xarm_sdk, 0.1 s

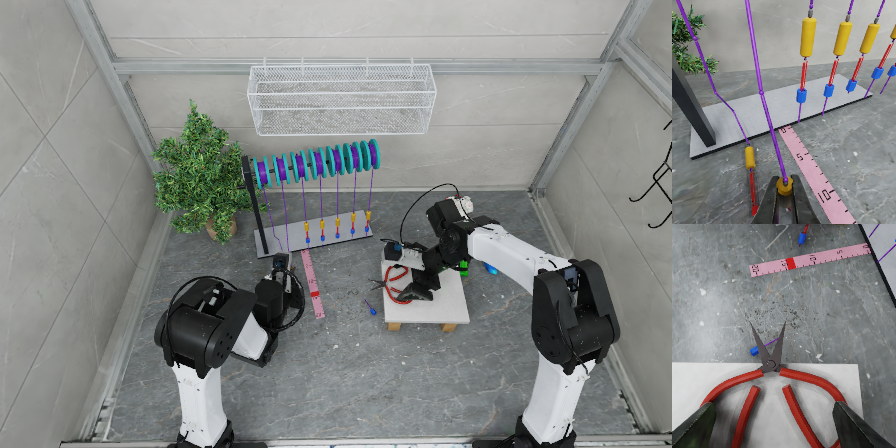R 355 -86 103, 0 62 -79, 100 -2 -1, 83. L 408 177 66, 94 -20 -28, -21 -98 1, 11. Camera -120 71 895, 64 -1 -77, -1 -100 0
right.set_servo_cartesian([354.8, -85.7, 102.6, -179.3, -38.0, 88.6])
right.set_gripper_position(750)
left.set_servo_cartesian([407.7, 176.6, 65.7, 178.3, -73.6, -10.5])
left.set_gripper_position(97)

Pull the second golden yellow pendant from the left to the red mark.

right.set_servo_cartesian([354.9, -85.6, 102.6, -179.2, -38.0, 88.6])
right.set_gripper_position(754)
left.set_servo_cartesian([421.0, 188.6, 63.5, 179.2, -75.0, -11.8])
left.set_gripper_position(262)
